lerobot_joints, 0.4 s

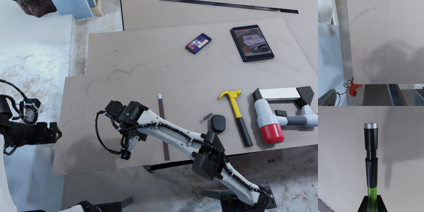R joints 55 144 138 -78 -2 -103, 287 118 70, 3 10 -99, 37 92 10, 10. L joints 26 89 86 -77 5 25, 280 420 197, 19 0 -98, 0 -100 0, 92. Camera 80 26 791, 42 -2 -91, -10 -100 -2
{"right_j1.pos": 54.8, "right_j2.pos": 144.0, "right_j3.pos": 137.8, "right_j4.pos": -78.1, "right_j5.pos": -1.8, "right_j6.pos": -103.2, "right_grip.pos": 10, "left_j1.pos": 25.8, "left_j2.pos": 88.9, "left_j3.pos": 85.9, "left_j4.pos": -77.1, "left_j5.pos": 4.7, "left_j6.pos": 25.4, "left_grip.pos": 98}

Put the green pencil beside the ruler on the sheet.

{"right_j1.pos": 57.2, "right_j2.pos": 144.5, "right_j3.pos": 135.6, "right_j4.pos": -74.3, "right_j5.pos": -2.5, "right_j6.pos": -114.2, "right_grip.pos": 0, "left_j1.pos": 25.8, "left_j2.pos": 88.9, "left_j3.pos": 85.9, "left_j4.pos": -77.1, "left_j5.pos": 4.7, "left_j6.pos": 25.4, "left_grip.pos": 98}
